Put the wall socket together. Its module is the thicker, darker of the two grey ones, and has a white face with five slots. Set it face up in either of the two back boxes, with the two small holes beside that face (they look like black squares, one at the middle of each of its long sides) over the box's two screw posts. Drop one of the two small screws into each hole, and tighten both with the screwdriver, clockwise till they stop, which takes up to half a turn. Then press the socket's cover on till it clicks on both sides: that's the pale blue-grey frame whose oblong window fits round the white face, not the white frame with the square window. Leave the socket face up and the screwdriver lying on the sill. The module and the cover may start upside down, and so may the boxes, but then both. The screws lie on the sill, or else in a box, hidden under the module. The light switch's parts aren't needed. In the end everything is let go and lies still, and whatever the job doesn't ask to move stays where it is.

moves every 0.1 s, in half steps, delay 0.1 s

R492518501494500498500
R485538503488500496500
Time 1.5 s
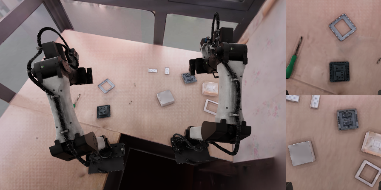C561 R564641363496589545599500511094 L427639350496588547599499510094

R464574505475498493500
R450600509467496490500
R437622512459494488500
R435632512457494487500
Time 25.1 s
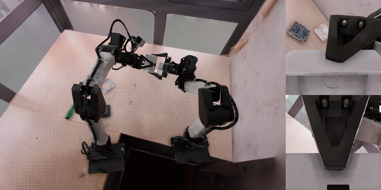C561 R505646378403493523522433571086 L507647378593536503528433431094

hold
L500500500500500500460
L498500499500500500460
L498500499500500500460
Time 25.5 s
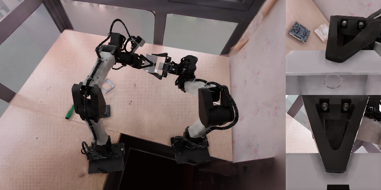C561 R505646378403493524522433571086 L507647378593536503528433431086

L498500499500500500460
L500500500500500500460
hold
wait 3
R500500500500500500514
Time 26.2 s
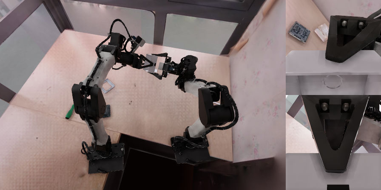C561 R505646378403493524522433571086 L507647378593536503528433431086

R500500500500500500509
R500498497500498500508 L500502497
R499498494 L499502494
R523498487500496500500 L488498493
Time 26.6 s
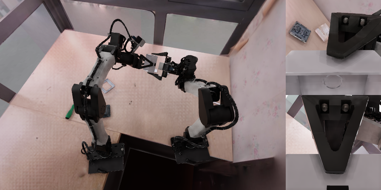C561 R505646378403493524522433571093 L507647378593536503528433431086

R546498483 L473496492
R568502484496500502500 L469498488496502505490
R577502486493504502500 L464500485495500509490
R579518503471524511500 L476518466492504524490
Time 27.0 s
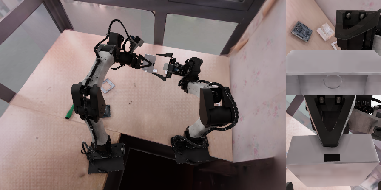C561 R514647378404493528526435572093 L503646379593538504530435430086

R579532519452540516500 L489542446487506540490
R590556534432562523500 L497554419488510564490
R605574551415580525500 L502560400490516581490
R615590554406592526500 L508548385500520591490
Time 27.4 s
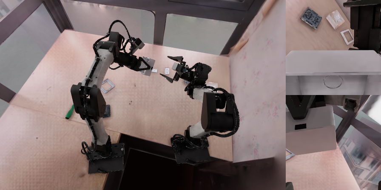C561 R526652380413494548545453576093 L503651375583555502541441431086

R622600552403598524500 L504532381509522596490
R622604545405600518500 L500526389518520590490
R626608537406602513500 L497520399525518582490
R628604531413602508500 L497536416526514568490
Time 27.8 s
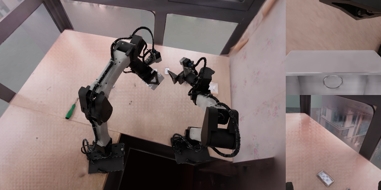C561 R544664387448517584584491554093 L512659357549587497550469419086

R629584529420602501500 L498556435524508557490
R615556531436592494500 L494592449522504547490
R596540529446582491500 L499612469523504536490
R568534527461558492500 L502626481525504527490
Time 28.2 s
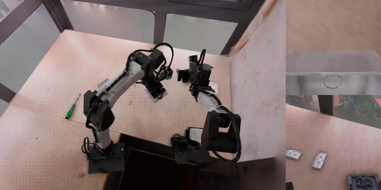C561 R560673392489546588599502511093 L514674345523597499548488413086

R544524524471538495500 L505628486526504518490
R526510515484522498500 L504618485523504516490
R511498511492512497500 L501608483519504515490
R503492510 L499580489512502514490
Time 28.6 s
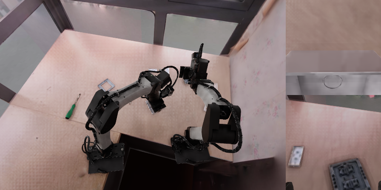C561 R566677394504556583600500495093 L514696340512599504544498410086

R499490512 L490570490502500517490
R497488513 L486550495499500514490
R497488513 L482532491499498512490
R496490512 L480516490498498509490
